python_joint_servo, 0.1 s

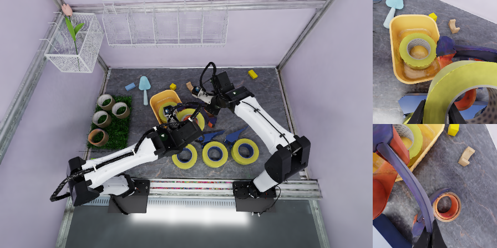R joints 28 102 90 -49 -8 -37, 378 -75 170, 35 34 -87, 88 -43 19, 3. L joints -61 86 73 -51 -38 -71, 259 55 193, 69 0 -72, 24 -95 22, 28. Camera 0 0 851, 38 3 -93, 2 -100 -3
right.servo_j([0.493, 1.775, 1.563, -0.863, -0.137, -0.646])
right.gripper.move(0.003)
left.servo_j([-1.058, 1.506, 1.268, -0.893, -0.657, -1.236])
left.gripper.move(0.028)

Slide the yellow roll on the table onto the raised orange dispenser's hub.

right.gripper.move(0.000)
left.servo_j([-1.000, 1.539, 1.254, -0.860, -0.600, -1.176])
left.gripper.move(0.000)
